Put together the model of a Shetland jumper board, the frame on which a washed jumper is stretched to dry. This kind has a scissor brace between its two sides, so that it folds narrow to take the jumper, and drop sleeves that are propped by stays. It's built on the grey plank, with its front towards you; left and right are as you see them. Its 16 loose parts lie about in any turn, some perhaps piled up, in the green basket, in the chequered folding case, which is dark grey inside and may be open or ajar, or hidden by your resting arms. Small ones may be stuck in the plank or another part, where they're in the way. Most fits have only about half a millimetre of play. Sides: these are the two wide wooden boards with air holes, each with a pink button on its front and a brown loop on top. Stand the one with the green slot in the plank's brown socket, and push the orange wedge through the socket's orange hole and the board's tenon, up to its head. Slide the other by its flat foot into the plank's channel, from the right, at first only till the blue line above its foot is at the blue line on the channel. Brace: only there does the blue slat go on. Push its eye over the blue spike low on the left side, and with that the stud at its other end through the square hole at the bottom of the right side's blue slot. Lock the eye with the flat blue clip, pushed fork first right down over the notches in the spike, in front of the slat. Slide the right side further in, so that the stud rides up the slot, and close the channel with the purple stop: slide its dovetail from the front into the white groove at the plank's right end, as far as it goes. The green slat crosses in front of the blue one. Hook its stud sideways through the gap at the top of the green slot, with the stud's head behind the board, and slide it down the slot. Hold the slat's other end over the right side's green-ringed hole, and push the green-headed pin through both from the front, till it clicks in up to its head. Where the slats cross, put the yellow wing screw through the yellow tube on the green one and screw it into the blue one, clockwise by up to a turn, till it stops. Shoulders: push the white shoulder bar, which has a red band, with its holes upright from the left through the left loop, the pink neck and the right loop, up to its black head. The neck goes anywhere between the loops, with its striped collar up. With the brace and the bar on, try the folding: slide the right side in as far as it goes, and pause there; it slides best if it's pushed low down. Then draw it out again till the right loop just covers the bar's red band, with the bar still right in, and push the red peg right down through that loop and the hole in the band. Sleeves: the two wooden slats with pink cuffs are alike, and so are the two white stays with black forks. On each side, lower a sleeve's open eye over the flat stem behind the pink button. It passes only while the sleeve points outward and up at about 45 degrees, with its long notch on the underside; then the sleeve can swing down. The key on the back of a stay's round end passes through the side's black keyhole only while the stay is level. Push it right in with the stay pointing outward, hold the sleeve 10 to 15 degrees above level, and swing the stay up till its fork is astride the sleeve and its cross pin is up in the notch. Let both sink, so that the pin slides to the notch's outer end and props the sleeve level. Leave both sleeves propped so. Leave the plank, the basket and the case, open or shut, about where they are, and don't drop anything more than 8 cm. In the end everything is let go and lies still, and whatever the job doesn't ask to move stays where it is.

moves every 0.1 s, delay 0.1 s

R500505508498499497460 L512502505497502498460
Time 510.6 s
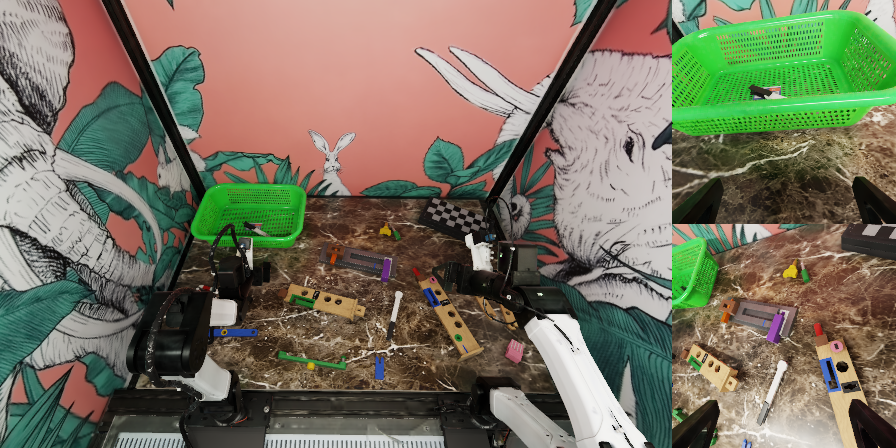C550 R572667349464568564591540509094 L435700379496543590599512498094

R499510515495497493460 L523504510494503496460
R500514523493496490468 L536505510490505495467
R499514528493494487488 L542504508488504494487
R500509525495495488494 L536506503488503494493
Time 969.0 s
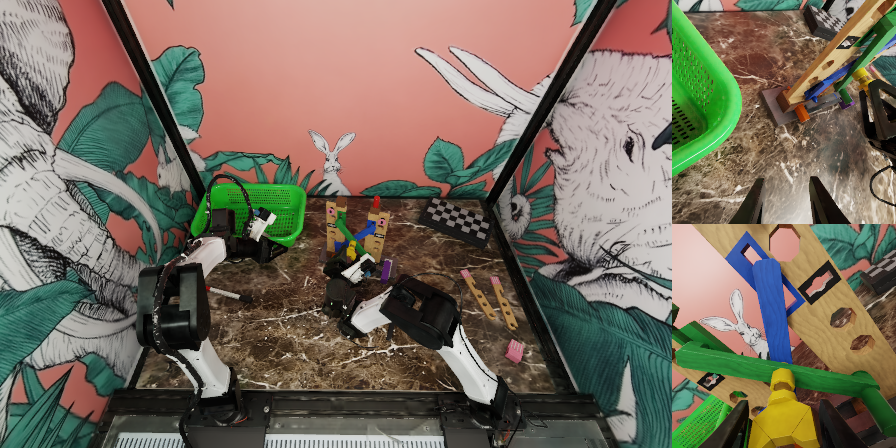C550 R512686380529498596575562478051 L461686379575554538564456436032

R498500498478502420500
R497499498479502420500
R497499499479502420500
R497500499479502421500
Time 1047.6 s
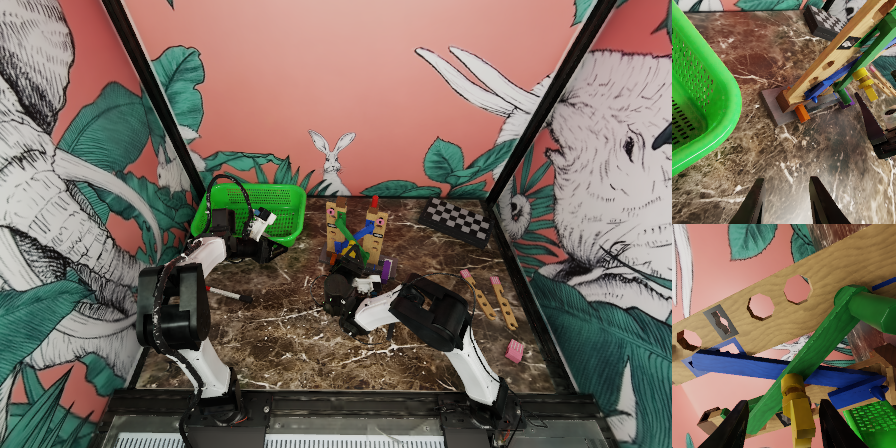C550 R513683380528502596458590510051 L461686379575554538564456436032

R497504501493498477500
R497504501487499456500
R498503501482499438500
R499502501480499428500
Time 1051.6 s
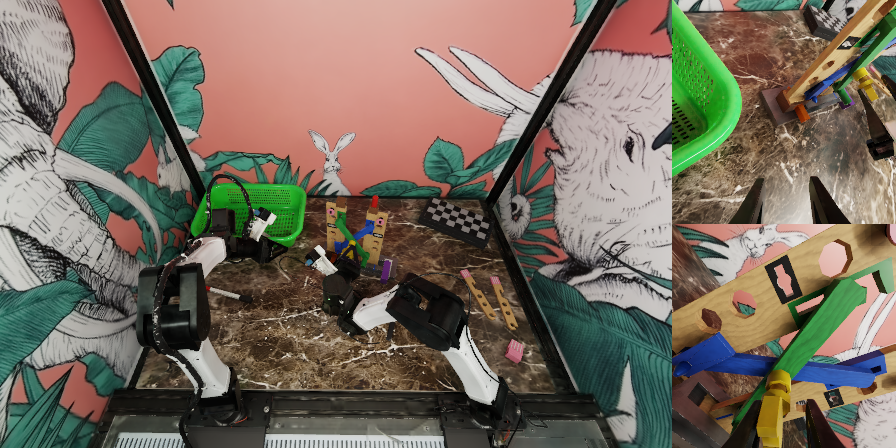C550 R512684380528499596542410487031 L461686379575554538564456436032

R497502497
R498502498
R499503499
R500503499
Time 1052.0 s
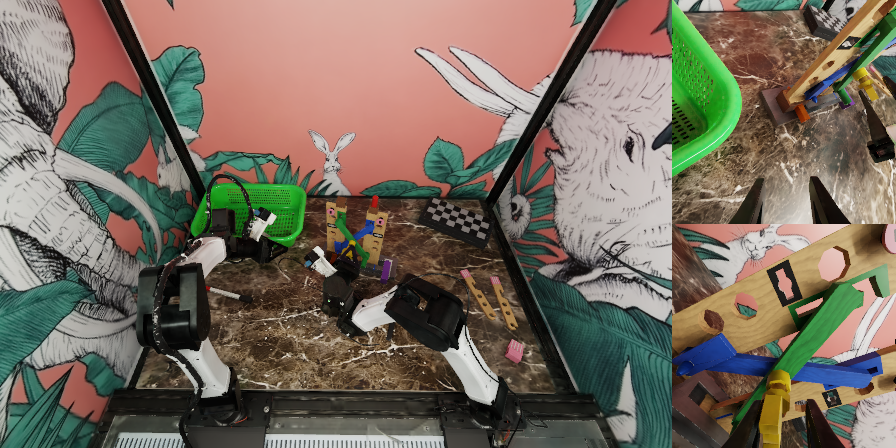C550 R512684380528498596541410486031 L461686379575554538564456436032

R501503499
R501503500
R501503500
hold
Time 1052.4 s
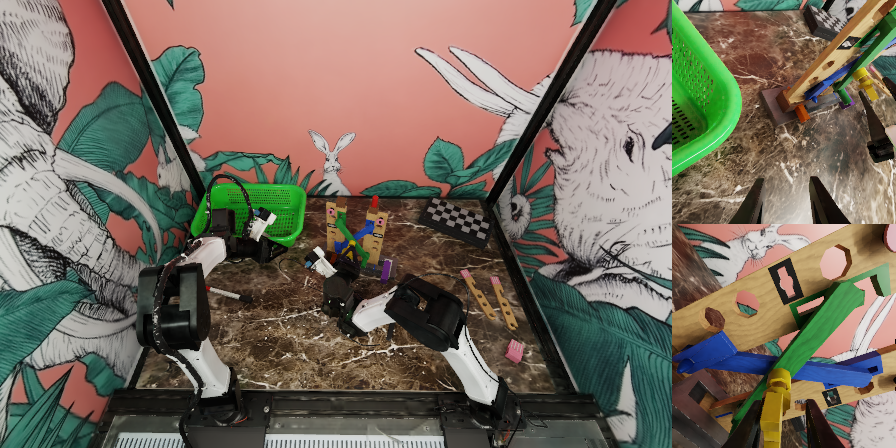C550 R512684380528498596540409487031 L461686379575554538564456436032

hold
hold
hold
hold
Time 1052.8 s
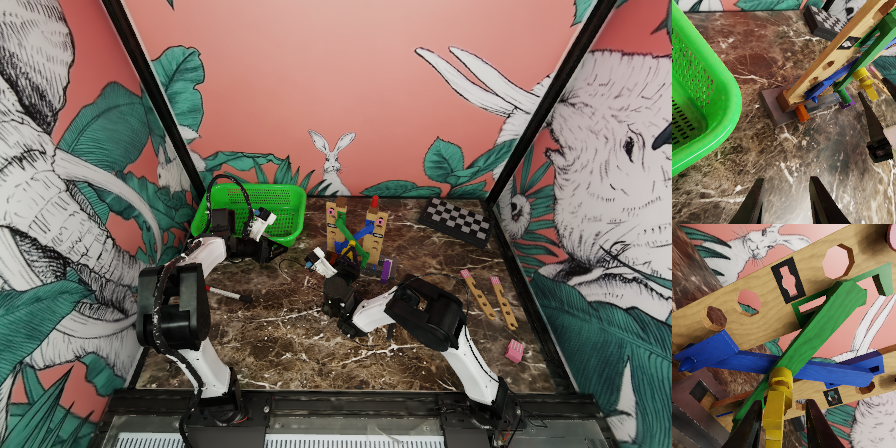C550 R512685379527498596540409487031 L461686379575554538564456436032

R500500500
R500500500
R500500500
R499500500
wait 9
R499499500500500500494
R499499500500500500494
R499499500500500500488
R499499500500500500488
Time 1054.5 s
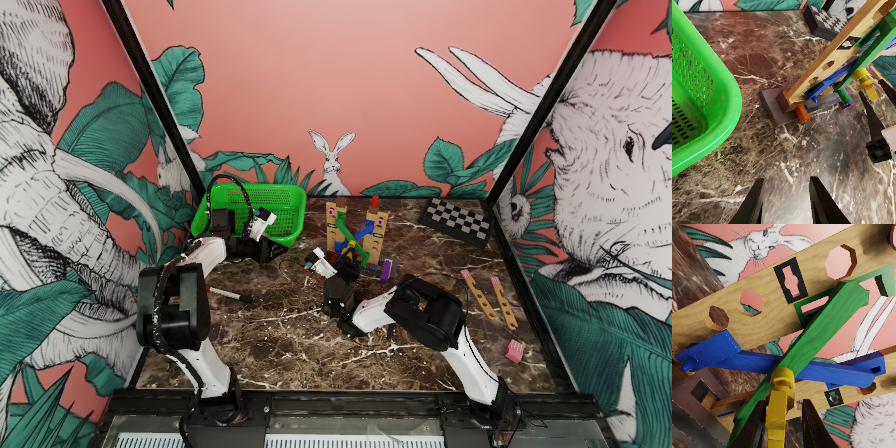C550 R512685380527498596539409487021 L461686379575554538564456436032

R500499500500500500488
R500499500500500500491
R500499500500500501493
R500499500500500500494
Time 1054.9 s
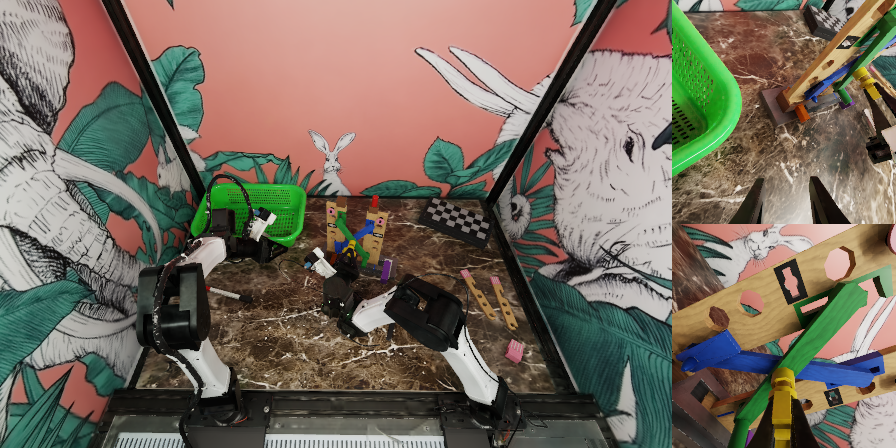C550 R512685379527498596539409487010 L461686379575554538564456436032

R500499500500500500495
R500499500500500500495
R501500502506500521504
R503500504511500541500
R503499505516500558500
